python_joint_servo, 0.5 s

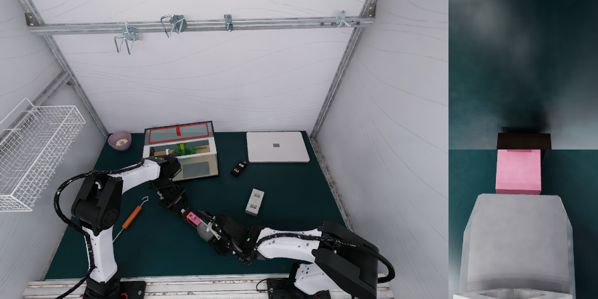R joints 60 78 29 -2 5 6, 173 -31 41, 39 50 -77, 79 -61 0, 58. L joints -23 116 79 -62 27 -74, 279 104 36, -30 -37 -88, 78 -62 0, 42. Camera -129 -75 856, 67 0 -74, -2 -100 -2
right.servo_j([1.055, 1.359, 0.506, -0.039, 0.086, 0.098])
right.gripper.move(0.058)
left.servo_j([-0.401, 2.031, 1.387, -1.082, 0.474, -1.292])
left.gripper.move(0.042)

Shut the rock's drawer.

right.gripper.move(0.017)
left.servo_j([-0.403, 2.022, 1.385, -1.080, 0.448, -1.290])
left.gripper.move(0.019)
